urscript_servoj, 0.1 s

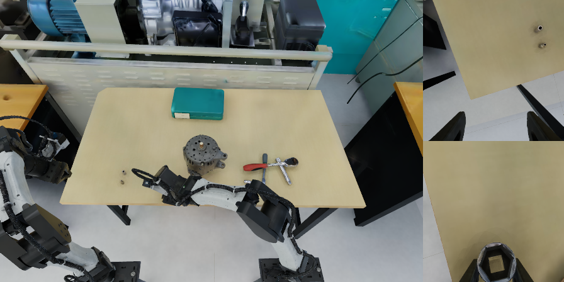R joints 60 120 83 -21 10 -22, 284 117 45, 41 37 -83, 91 -26 33, 32. L joints 36 92 89 -76 16 54, 290 460 195, 31 -12 -94, -35 -94 0, 60. Camera -99 -23 948, 56 -2 -83, -2 -100 1
servoj([1.0418, 2.0890, 1.4532, -0.3713, 0.1733, -0.3870]) # right
rq_move(168) # right
servoj([0.6251, 1.6052, 1.5479, -1.3196, 0.2866, 0.9495]) # left
rq_move(93) # left

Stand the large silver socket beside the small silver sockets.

servoj([1.0577, 2.1788, 1.6005, -0.2354, 0.1276, -0.2681]) # right
rq_move(255) # right
rq_move(92) # left
